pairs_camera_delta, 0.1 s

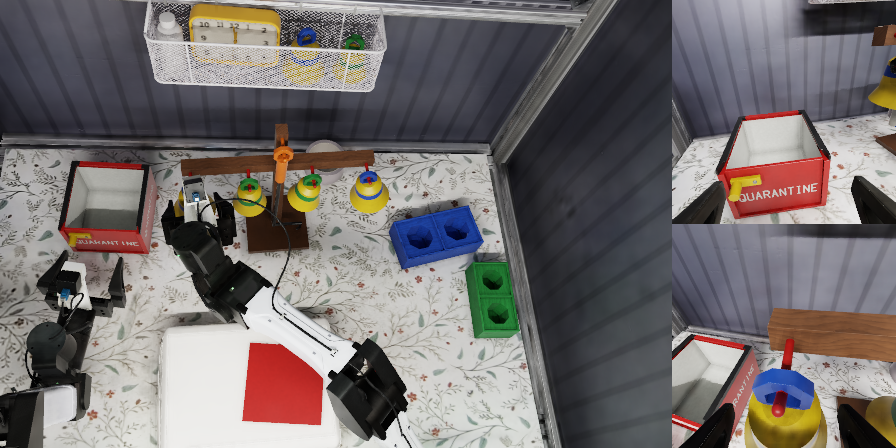R -253 -37 1080, -31 -69 65, 95 -19 25, 75. L -435 68 1075, 8 -90 44, 98 15 14, 92. Camera 1205, 12 -42 -90

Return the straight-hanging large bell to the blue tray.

R: position x=-3 y=-9 z=+9 rotation rx=+0.1 ry=+0.7 rz=-1.2 grip=+1 | L: position x=+0 y=+0 z=+0 rotation rx=+0.0 ry=+0.0 rz=+0.1 grip=+1
